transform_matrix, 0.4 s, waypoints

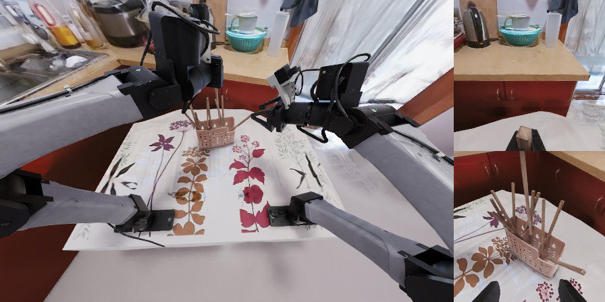R 256 -122 309, 58 72 -38, 78 -63 -1, 52. L 358 17 400, 94 -31 -15, -31 -95 4, 8. Camera -74 -2 563, 58 -4 -82, -4 -100 3
right matrix: 0.249 0.776 0.580 0.256 0.293 -0.631 0.718 -0.122 0.923 -0.008 -0.384 0.309; gripper: 0.052
left matrix: 0.150 -0.310 0.939 0.358 -0.011 -0.950 -0.312 0.017 0.989 0.037 -0.145 0.400; gripper: 0.008

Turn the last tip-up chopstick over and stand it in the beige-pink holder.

right matrix: 0.249 0.776 0.580 0.256 0.293 -0.631 0.718 -0.122 0.923 -0.009 -0.384 0.309
left matrix: 0.057 -0.298 0.953 0.357 -0.066 -0.953 -0.294 0.005 0.996 -0.047 -0.074 0.304; gripper: 0.000
